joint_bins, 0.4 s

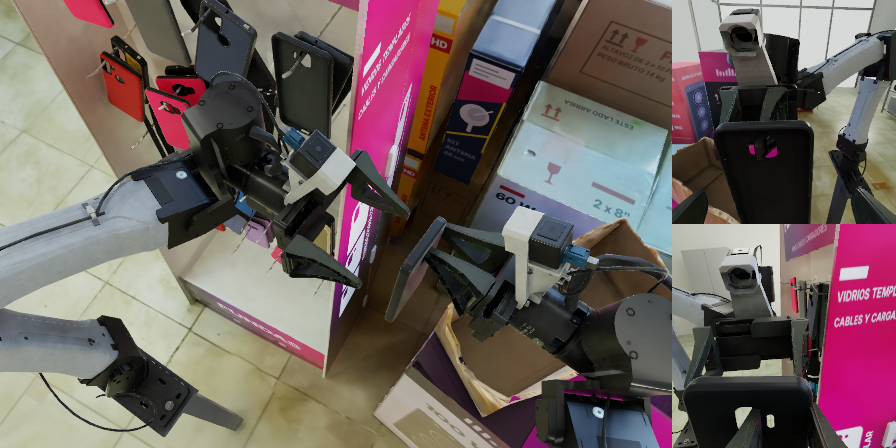R joints 25 83 59 30 -61 10, 291 -10 349, 7 100 5, 99 -7 -8, 30. L joints -21 76 56 18 71 0, 258 44 343, -2 -100 -1, -100 2 2, 91. Camera 65 -33 809, 37 24 -90, 54 -84 0

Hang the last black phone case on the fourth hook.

128 128 128 128 128 128 73 122 142 127 144 130 122 255
